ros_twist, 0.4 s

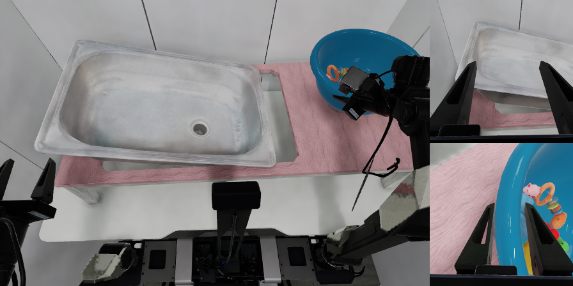R 360 -316 305, 77 31 -56, 61 -60 51, 33. L 93 330 448, 100 0 -1, 0 -100 0, 67. Camera -85 18 804, 51 1 -86, -2 -100 -3

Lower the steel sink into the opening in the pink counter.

right_twist: {linear: {x: -0.071, y: 0.016, z: 0.062}, angular: {x: 0.16, y: 0.09, z: -0.24}}
right_gripper: {position: 0.066}
left_twist: {linear: {x: 0.180, y: 0.041, z: -0.032}, angular: {x: 0.44, y: 0.51, z: 0.22}}
left_gripper: {position: 0.066}
